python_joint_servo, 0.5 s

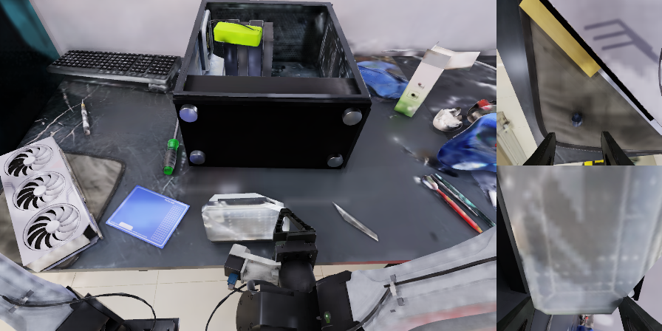R joints 87 72 13 -6 75 -25, 170 -69 85, 97 7 -24, 24 0 97, 79. L joints 57 117 89 -59 5 65, 226 555 47, 9 -1 -100, -14 -99 0, 44. Camera -67 10 564, 63 -3 -77, -3 -100 1
right.servo_j([1.527, 1.257, 0.234, -0.102, 1.305, -0.437])
right.gripper.move(0.079)
left.servo_j([1.001, 2.050, 1.549, -1.028, 0.088, 1.141])
left.gripper.move(0.044)

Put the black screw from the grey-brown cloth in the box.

right.gripper.move(0.070)
left.servo_j([1.019, 2.054, 1.541, -1.021, 0.109, 1.161])
left.gripper.move(0.045)
